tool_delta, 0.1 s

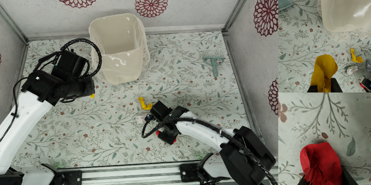R 121 875 206, 0 100 0, 53 0 85, 38. L -194 649 330, 14 89 43, 97 -21 13, 19. Camera 888, -1 90 43, 100 1 0

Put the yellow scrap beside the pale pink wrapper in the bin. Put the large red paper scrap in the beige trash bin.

R501501503501501501462 L578543467491521524481
